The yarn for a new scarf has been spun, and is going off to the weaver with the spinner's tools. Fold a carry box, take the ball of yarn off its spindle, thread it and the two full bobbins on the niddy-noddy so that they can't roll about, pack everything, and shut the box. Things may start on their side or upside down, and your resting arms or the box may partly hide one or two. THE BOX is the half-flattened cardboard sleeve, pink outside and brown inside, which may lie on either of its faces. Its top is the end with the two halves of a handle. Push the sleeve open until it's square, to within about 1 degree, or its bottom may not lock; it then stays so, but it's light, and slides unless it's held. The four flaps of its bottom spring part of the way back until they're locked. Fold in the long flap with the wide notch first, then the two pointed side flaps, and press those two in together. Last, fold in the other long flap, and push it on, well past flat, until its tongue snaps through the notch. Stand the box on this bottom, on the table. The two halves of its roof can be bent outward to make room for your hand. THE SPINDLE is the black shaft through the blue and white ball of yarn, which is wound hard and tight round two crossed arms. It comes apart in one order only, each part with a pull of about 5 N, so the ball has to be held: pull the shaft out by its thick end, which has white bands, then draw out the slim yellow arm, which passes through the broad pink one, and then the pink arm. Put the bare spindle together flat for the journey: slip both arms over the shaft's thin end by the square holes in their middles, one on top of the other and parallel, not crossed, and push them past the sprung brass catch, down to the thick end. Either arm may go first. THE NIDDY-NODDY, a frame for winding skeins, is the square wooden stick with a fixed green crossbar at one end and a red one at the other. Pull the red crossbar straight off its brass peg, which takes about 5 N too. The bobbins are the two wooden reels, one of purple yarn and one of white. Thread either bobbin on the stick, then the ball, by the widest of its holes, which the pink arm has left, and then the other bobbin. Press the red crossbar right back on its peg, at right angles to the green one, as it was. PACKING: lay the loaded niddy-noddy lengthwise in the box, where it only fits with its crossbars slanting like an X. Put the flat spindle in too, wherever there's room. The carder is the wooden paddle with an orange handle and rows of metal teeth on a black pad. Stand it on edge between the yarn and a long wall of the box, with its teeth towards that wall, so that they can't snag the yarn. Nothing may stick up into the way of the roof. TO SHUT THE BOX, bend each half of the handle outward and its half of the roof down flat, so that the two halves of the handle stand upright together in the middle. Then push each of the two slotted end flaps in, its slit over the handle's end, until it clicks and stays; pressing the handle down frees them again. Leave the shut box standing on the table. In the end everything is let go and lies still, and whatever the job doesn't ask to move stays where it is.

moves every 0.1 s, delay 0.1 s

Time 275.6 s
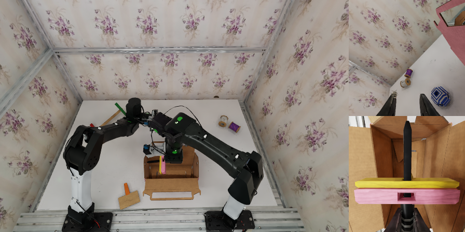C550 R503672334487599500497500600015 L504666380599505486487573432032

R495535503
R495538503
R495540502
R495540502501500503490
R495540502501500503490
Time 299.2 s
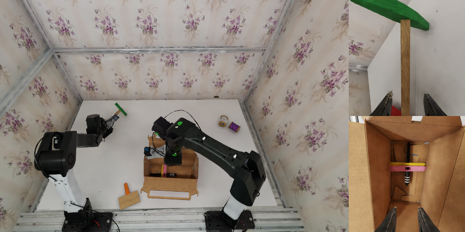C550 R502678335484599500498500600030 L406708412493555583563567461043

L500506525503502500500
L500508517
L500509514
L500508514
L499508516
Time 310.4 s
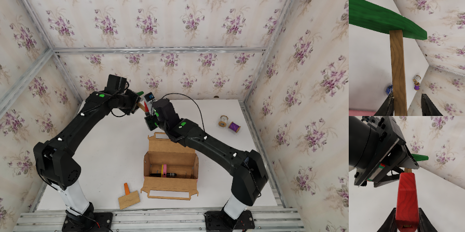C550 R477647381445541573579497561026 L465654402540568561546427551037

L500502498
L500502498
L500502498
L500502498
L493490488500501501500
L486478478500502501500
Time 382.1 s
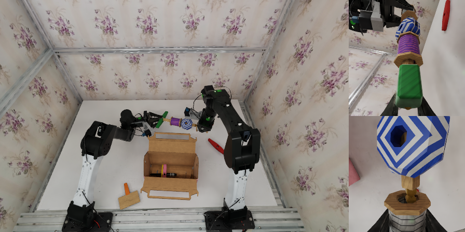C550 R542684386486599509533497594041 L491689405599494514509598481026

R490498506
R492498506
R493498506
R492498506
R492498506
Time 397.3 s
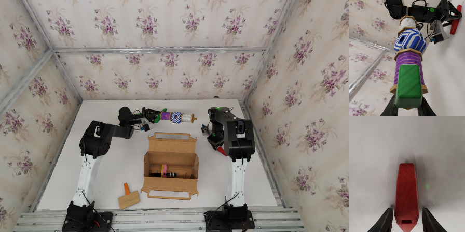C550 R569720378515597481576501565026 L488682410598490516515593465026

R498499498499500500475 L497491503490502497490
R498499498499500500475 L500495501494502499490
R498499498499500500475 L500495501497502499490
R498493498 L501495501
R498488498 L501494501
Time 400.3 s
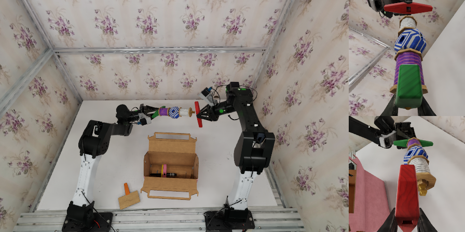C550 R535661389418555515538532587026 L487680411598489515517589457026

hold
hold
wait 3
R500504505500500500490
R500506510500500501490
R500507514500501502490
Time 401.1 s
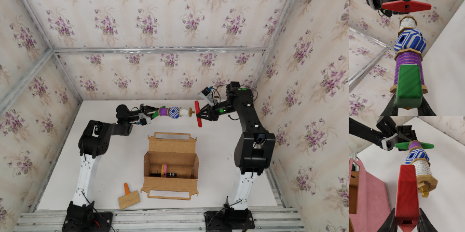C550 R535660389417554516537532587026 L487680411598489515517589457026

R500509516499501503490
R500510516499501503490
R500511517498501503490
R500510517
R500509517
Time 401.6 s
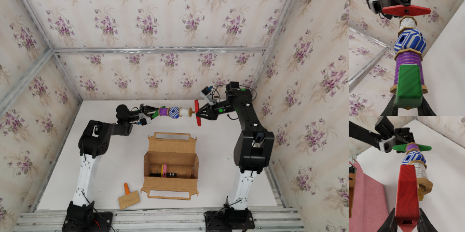C550 R534662392416552516537533587026 L487680411598489515517589457026

R498509515
R496508513
R496507510
R497507509
R499507508
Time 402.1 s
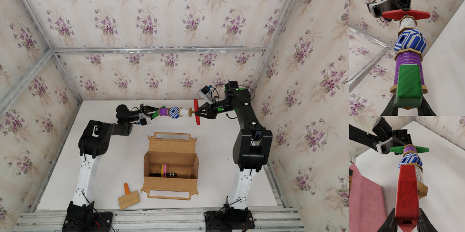C550 R533662394416551517537533587026 L487680411598489515517589457026

R500507508
R500508508
R500508508
R500507506
R500504504
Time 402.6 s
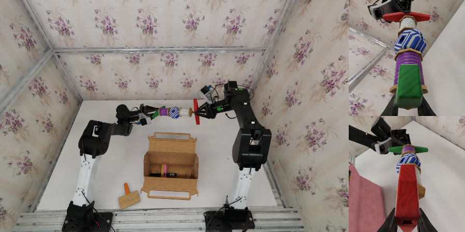C550 R533664395416551516537534586026 L487680411598489515517589457026

hold
R499498501
hold
hold
hold
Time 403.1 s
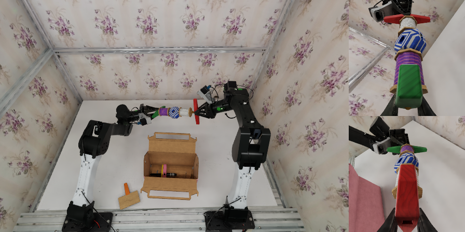C550 R533664396416551516537534586026 L487680411598489515517589457026

R498500500
R497501500
R496502501
R496502501
R495503501
R494504500
R493504500 L502500498
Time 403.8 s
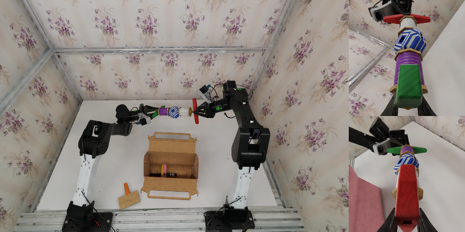C550 R532664397416551517538534586026 L486679411598488516517589458026

R493505500 L502501498
R494505499 L501501499
R495506498 L502501498
R496506498 L502501498
R496506497 L503501497
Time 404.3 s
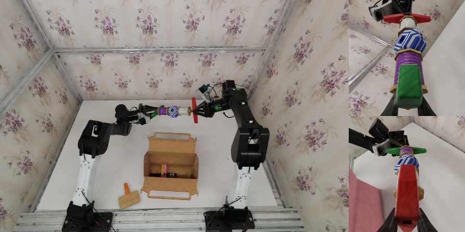C550 R531664397415550518538534586026 L485679412598488517518589458026

R496506497 L503501498
R496505497 L502501498
R496504497 L503501498
R498502497 L502501499
hold
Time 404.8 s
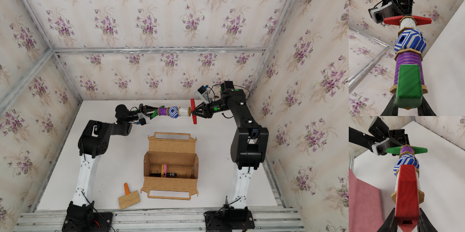C550 R530665397415551516537534586026 L486679411598489515517589458026

hold
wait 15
R497499500501500501490 L503497498501500500490
R494500500501499501490 L507495495502502500490
R490501500 L510494492502503500490
R487502501500497502490 L513492489503504500490
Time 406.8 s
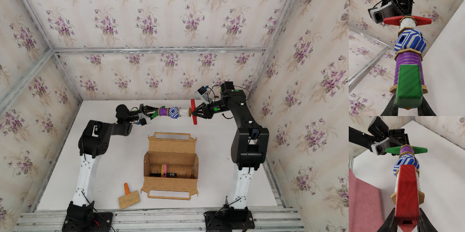C550 R530666397416551517538534586026 L487680411598489515517589457026

R485502500500496502490 L513490487504505500490
R482502501501496503490 L515488485505507500490
R479503501501495503490 L519486482506508500490
R476504501501495503490 L523484479507509500490
R476504500500494503490 L522484478507510500490
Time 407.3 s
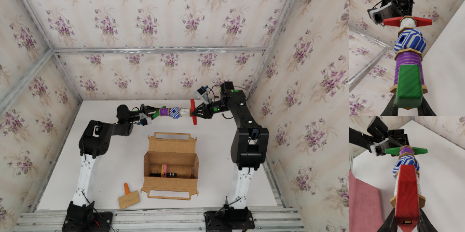C550 R530666397416551517538534586026 L488680411598489515517589457026

R476504499500494503490 L522484478507510500490
R478504499500495503490 L519486480507509500490
R480503499500495503490 L516487483506508500490
R483502500500496502490 L512489487505506500490
R486502500500497502490 L508492490504505500490
R487501500500497502490 L505493492503504500490
R487501500500497502490 L505493492503503500490
R489501500500497502490 L503494494502503500490
R490501500 L501496496502502500490
R491500500500498501490 L499497498501501500490
R493500500 L497498499
R494500500 L495499501500500500490
R495500500500499501490 L494499502
R494499500 L494499501
R494500500 L494499501
R494500500 L494499501
R494500500 L494499501
R494500500 L494499501
R495500500 L495499501
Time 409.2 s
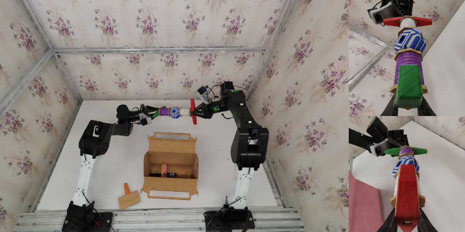C550 R530666397416551518539534586026 L487680411598489516517589457026

R496500500 L496499501
R497500499 L497500501
L499500500
hold
hold
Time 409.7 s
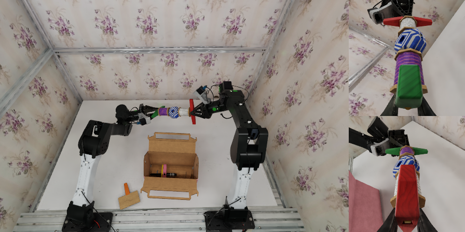C550 R529666397416551517538534586026 L486680411598489515517589457026

hold
R500500500500500501522
R500500500500500501522
R500500500500500501520
R503500502
R506501503
R506501503
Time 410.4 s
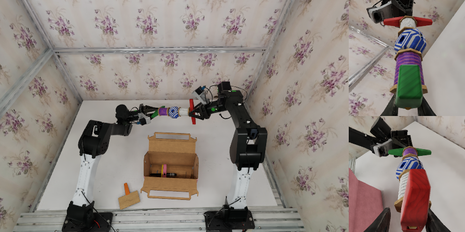C550 R527666396415550515536535587047 L486680411598489515517589457026

R504500502
R519492499502500498500
R534484495503499496500
R531488494507494490524 L498506508496495499490
R519500494510489485524 L497512515491491499490
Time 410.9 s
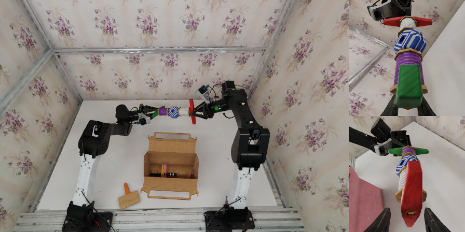C550 R535659396416551519538529588057 L486680411598488516518589457026

R501523492510483478513 L493526527481484497490
R492537491510480473500 L490539535472479496490
R489540494514478470500 L492545532465478497490
R491538496517476468500 L496545524461480498490
R494535500519475467500 L511531501458487500490
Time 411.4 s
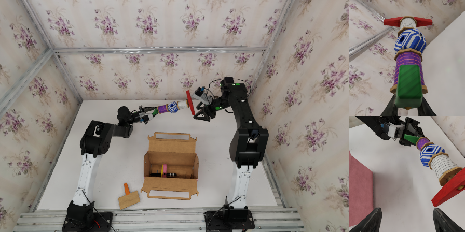C550 R531665393428568512521505598070 L483690422591493541532573440026

R497533502519474466500 L524516481457494500490
R499531503519473466500 L531499464456501500490
R501530503518472466500 L532479456458505497490
R503527504517473467500 L524470459463507495490
R504524505515474469500 L517475461465507494490
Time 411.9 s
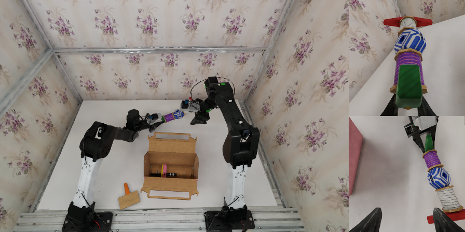C550 R527673392451587511486480597070 L494699412589520542535530411026

R507518505510482476500 L512486460462508494490
R509514505506489483500 L512493455459509494490
R510512504502495489500 L513491450458511493490
R508510503500497492500 L516483446458511492490
R507510503499498494500 L515475444459511491490
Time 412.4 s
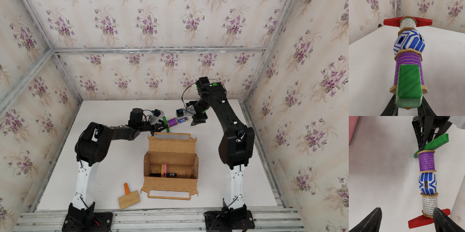C550 R527675393463592513468474591070 L497703402589535528536481409026

R506509503499498494500 L513470443459511491490
R505508502499499495500 L509470455471510491490
R503505500499499497500 L506473467483509492490
R502502500 L504475476493509493490
L503476480498509494490
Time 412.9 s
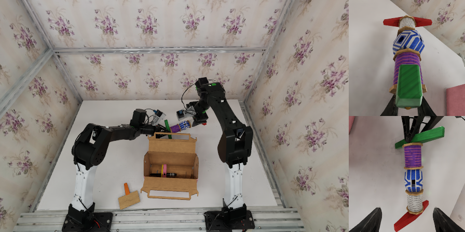C550 R528677393468594512465477591070 L500702392591539515535448422026

L504474482501509493490
L504472483503509493490
L504472486504509493490
L504477489504508494490
L504487491502506495490
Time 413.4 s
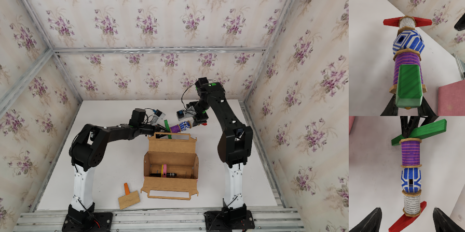C550 R528677394468594512465477591070 L500696389593536511530447421026

L502497495501504498490
L501502498
L501503500
L500503501
L500504501
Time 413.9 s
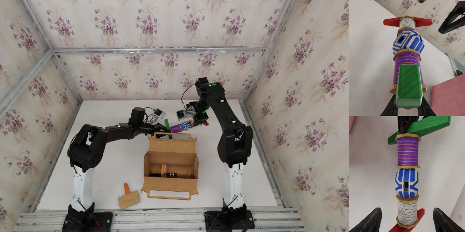C550 R528677394468594512465477591070 L501694387594533508525447419026

L500504501
L500504501
L500503501
L500503501
L500503501
L500503501
L500503501
L500503501
L500503501
L500503501
L500503501
R493513501499500501500 L500503501
R489525503498501502500 L500503501
R487534503497501503500 L500503501
R488528501497501502500 L499503501
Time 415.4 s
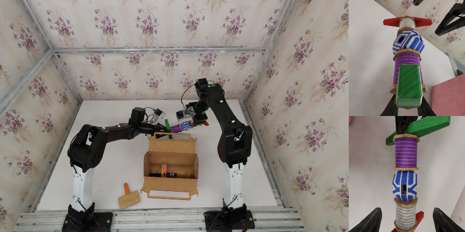C550 R527682394467594511465477591070 L501695387594534508526448419026

R489523503 L499502501
R490518503
R491519502
R493516500
R494515500
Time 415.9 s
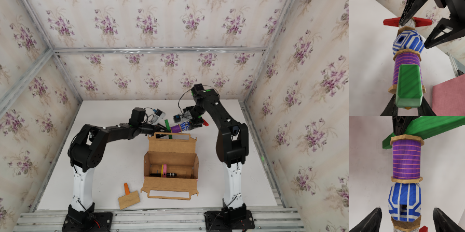C550 R523689395466593511465477591070 L501695387594534508526447419026

R495514499
R496515499
R495515498498502500500
R495516498498502500500
R495516497498502500500
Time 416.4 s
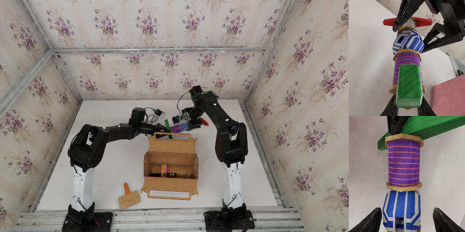C550 R522692396465593511466476591070 L501695387594534508526447419026

R496513497
R498510497
R499508498
R499507497
R499507496497501500500
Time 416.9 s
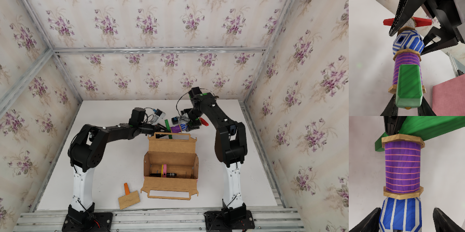C550 R521693397465593512466475591070 L501695387594534508526447419026

R499507496497501500500
R500506496
R500505496
R499502498
hold
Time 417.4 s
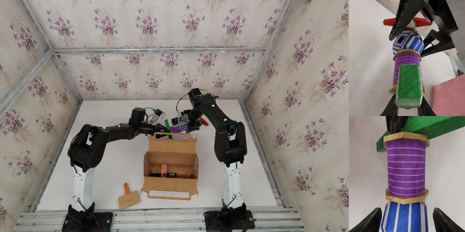C550 R521695395465593510467478592070 L501695387594534508526447419026

hold
hold
hold
hold
R501499500500500500460
R501499500500500500460
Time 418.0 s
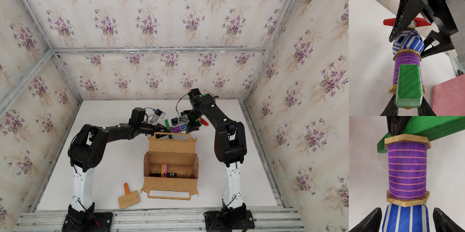C550 R521695395465593510467478592053 L501695387594534508526447419026

R501499500501500500460
R501499500500500500460
R501499500500500500460
R501499500500500500460
R501497500 L501500500500500499524
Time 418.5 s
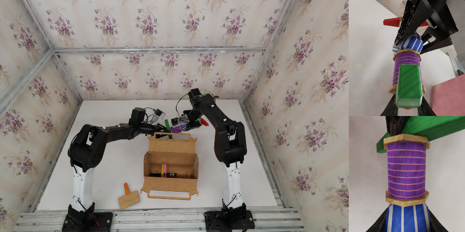C550 R521695396465593510467478592043 L501695387594534508526447419026

R501495500 L501500500500500499524
R500493500 L500500500500500500521
R500490501 L499504499
R499489502 L483499498
R498488504 L466494496
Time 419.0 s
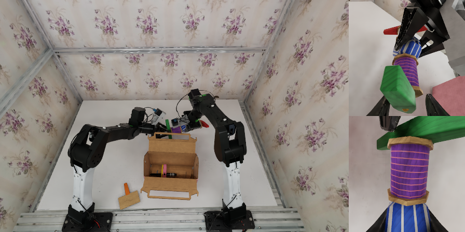C550 R522696394466594507467481592043 L501694388594532508524449418048

R498489505504500501490 L452489491499498505532
R498489506504500501490 L442484487500496508532
R490473505507503504490 L444483478501496512518
R482455504511506506490 L447488470501496516500
R473435501514508510490 L447498462499496520500
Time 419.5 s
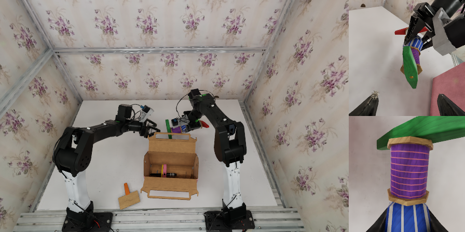C550 R521696394466594507469482593043 L482686387592537515532455417079

R467416498518510513490 L445507457497495523500
R467403494520511517490 L443512450496496525500
R468401492520512519490 L443514445495497526500
R472408484516512519490 L444516437494499526500
R474417477512512518490 L445517432492501526500
